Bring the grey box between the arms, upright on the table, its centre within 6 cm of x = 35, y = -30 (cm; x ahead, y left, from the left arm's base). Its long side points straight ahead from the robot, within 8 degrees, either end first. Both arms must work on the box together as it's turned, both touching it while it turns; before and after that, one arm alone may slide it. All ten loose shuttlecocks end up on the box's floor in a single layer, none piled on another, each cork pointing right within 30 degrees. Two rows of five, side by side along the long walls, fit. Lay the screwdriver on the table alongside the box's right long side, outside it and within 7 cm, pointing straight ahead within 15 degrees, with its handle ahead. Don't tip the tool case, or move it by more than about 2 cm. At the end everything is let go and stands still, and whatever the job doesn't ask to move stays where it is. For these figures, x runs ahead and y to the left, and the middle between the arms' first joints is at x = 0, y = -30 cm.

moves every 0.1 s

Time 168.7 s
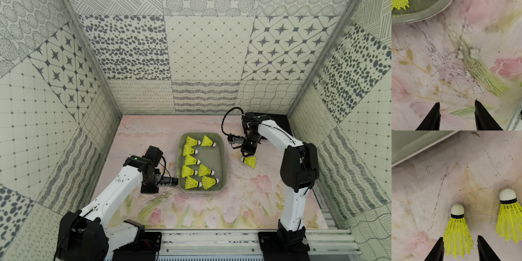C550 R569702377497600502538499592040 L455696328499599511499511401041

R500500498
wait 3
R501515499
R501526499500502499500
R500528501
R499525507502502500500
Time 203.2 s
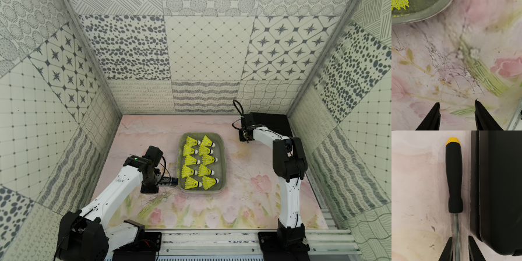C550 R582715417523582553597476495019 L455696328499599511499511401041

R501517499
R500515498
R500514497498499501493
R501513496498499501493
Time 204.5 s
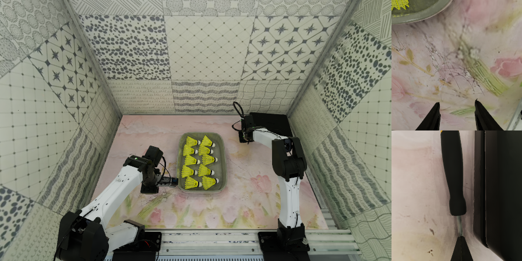C550 R583718417522582553597476497000 L455696328499599511499511401041

R500503498
R500503498
R500503498
R500503498
R500502498
R500502498
R500502498
R500502498
R500502498
R500502498
R500502498
R500502498
R500502498
R500502498
R501502498
R500502498
R500502498
R500502498
R500502498
R500502498
R500502498
R500502498
R500502499499500500518
R500502499499500500518
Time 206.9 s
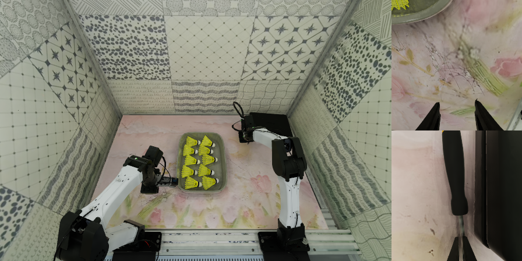C550 R582718417521582553597477497012 L455696328499599511499511401041

R501501499499500500513
hold
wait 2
R502501501499500502500
R503502501498499505500
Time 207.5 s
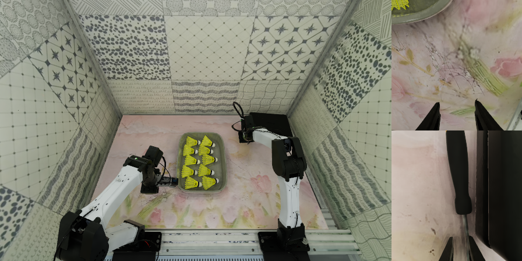C550 R582719417521582553597477497018 L455696328499599511499511401041

R503503501497498508500
R504504502497498510500
R504504501497498508500
R502504501498498506500
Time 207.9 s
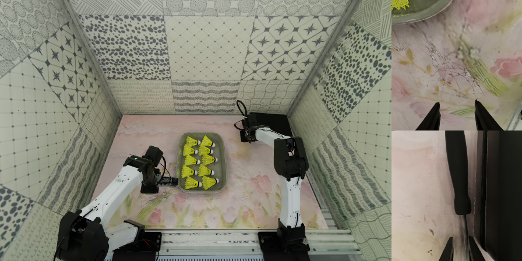C550 R583718417514585551599484499018 L455696328499599511499511401041

R501504500498499503500
R501504500
R501504500
R501504500
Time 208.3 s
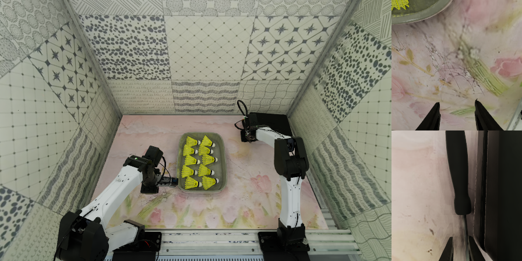C550 R583718417513585551599486499018 L455696328499599511499511401041

R501504500
R501504500
R501495498500498501500
R502487496502496500500
R503487493502495500500
R504487491502494501500
R503482494504493501500
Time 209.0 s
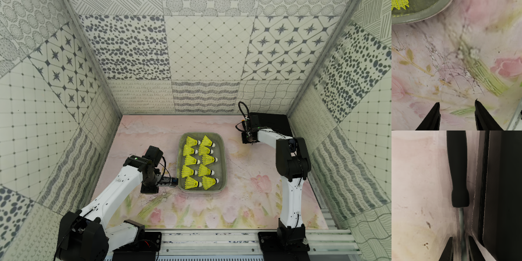C550 R584720415510585551599486503018 L455696328499599511499511401041

R503482494505493501500
R503481494505493500500
R502480496505494500500
R501480499505495500500
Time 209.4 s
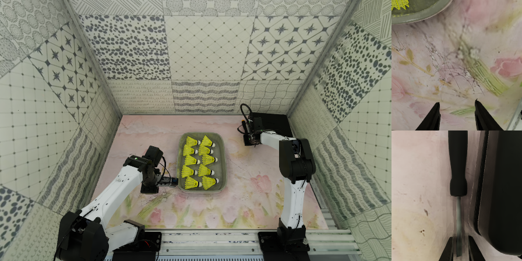C550 R585720412507585552599487508018 L455696328499599511499511401041

R500480502505496500500
R499480503504498500500
R499480503504498500500
R499480503504499500500
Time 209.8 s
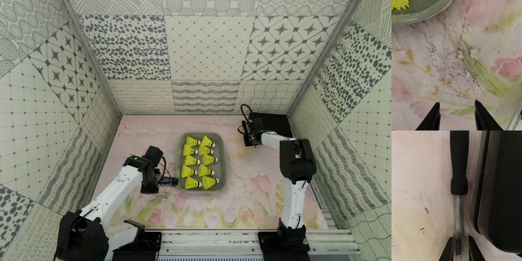C550 R585720411506585552599487510018 L455696328499599511499511401041

R500480503504499500500
R500481504504499500500
R499482507505499500500
R499482510506500501500
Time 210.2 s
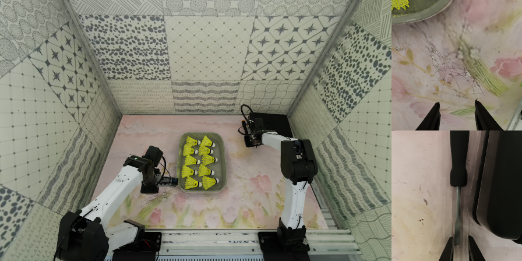C550 R586719409506586550598486511018 L455696328499599511499511401041

R498483511507500501500
R498485511506500501500
R498489510505500501500
R499494508504500500500
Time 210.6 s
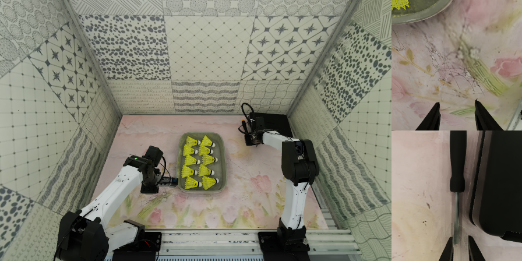C550 R586716410506585553599486511018 L455696328499599511499511401041

R499495507503500500500
R499496505
R499497503
R499498503
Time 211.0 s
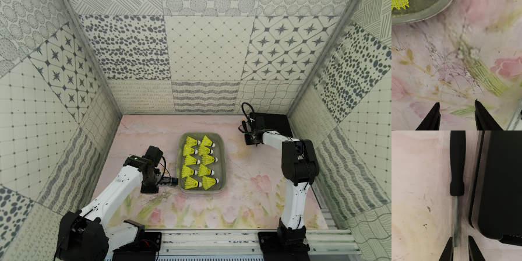C550 R586715411506584554599486510018 L455696328499599511499511401041

R499498502
hold
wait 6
R499505502501502501500
R498508504503503501500
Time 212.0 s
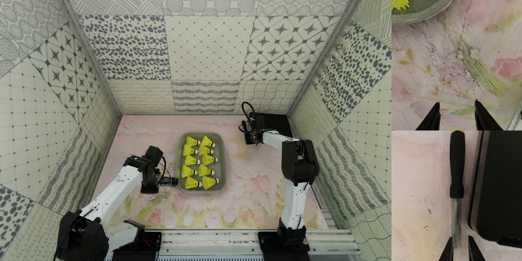C550 R585714413506583556599486510018 L455696328499599511499511401041

R498509504503503500500
R499514503501503500500
R500519500
R501524499498502499500
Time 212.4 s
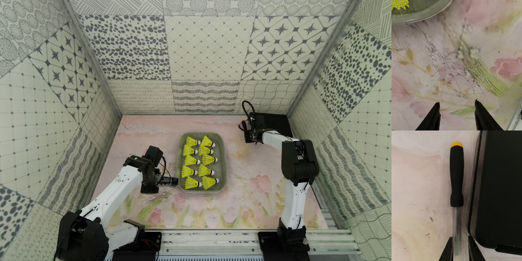C550 R585713415505580560599487508018 L455696328499599511499511401041

R502525498498502499500
R502527497497502499500
R503528496496502499500
R503528495496502499500
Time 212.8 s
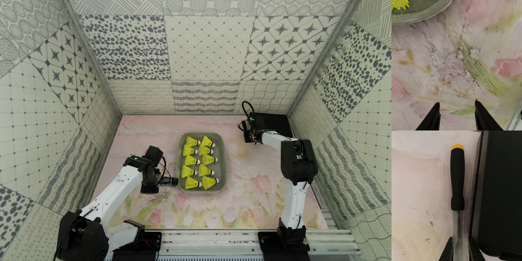C550 R585714416505579561599487508018 L455696328499599511499511401041

R503527494496502499500
R503525494496502499500
R504524493495503499500
R504524493495503499500
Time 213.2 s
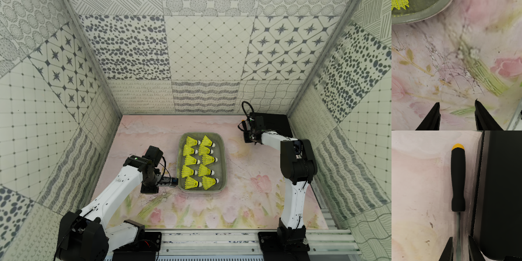C550 R584715417505579561599488508018 L455696328499599511499511401041

R504524493495503499500
R504521493496502498500
R504514494497502498500
R503507496
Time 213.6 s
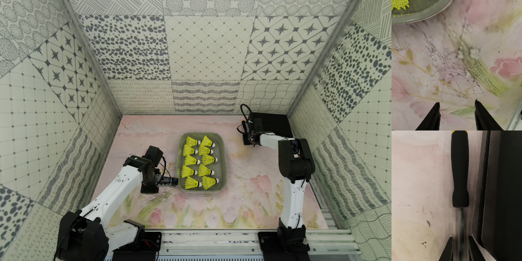C550 R584719415506581559599487507018 L455696328499599511499511401041

R502504497
R502504497
R502504497
R501504497
